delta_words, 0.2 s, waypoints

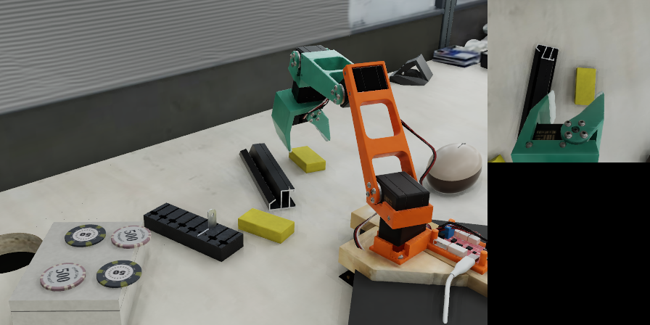R 69 296 731, -9 92 37, 91 -8 41, 44. Camera 352, 0 42 91, 100 1 0

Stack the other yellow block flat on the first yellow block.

R right 5 away 14 tipaway 3 cw 1 tipleft 1
